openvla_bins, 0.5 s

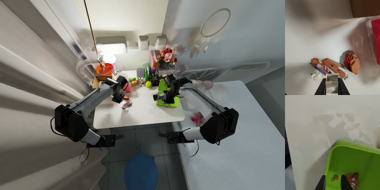R 171 54 653, -19 49 85, -8 -87 48, 25. L -181 39 678, -6 38 92, 34 -86 38, 18. Camera 730, 2 -42 -91

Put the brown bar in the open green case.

70 134 132 150 79 109 66 138 95 97 148 130 197 0
